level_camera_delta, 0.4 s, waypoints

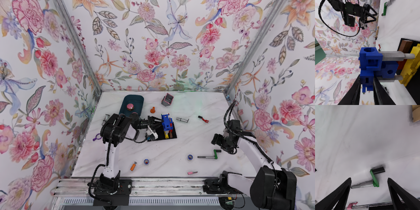R 389 810 338, -6 97 23, 87 17 -46, 79. L 34 758 472, 99 0 13, 0 100 0, 26. Camera 882, 1 77 63, 100 -1 0

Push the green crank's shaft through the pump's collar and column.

R506500480479535518499 L500500500500500500495
